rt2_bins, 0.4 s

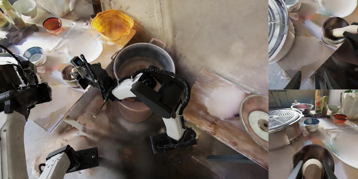R 378 173 129, 65 72 -23, 74 -67 -2, 33. L 268 280 186, 56 3 -83, 4 -100 0, 41. Camera -28 4 727, 40 -13 -91, -20 -98 5

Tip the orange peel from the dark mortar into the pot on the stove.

0 128 129 130 129 127 129 77 128 128 128 128 128 128 142
